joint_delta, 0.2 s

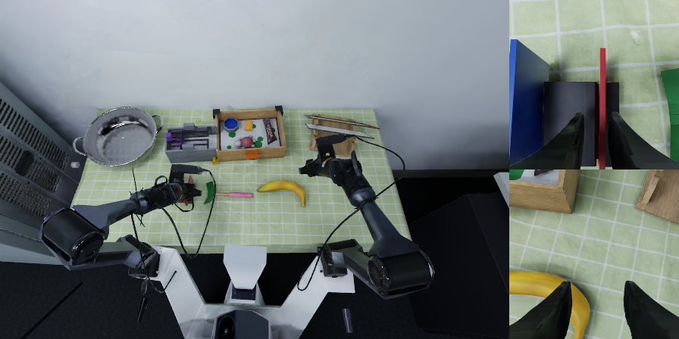R joints 10 64 -41 2 38 -4, 277 -243 169, 52 11 -85, 22 -98 1, 35. L joints -33 76 -24 36 19 -60, 236 198 56, 45 -5 -89, -10 -99 0, 17. Camera -142 -29 938, 46 -2 -89, 0 -100 2

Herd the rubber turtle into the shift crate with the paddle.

R500500500500500500501 L498433445375605638501
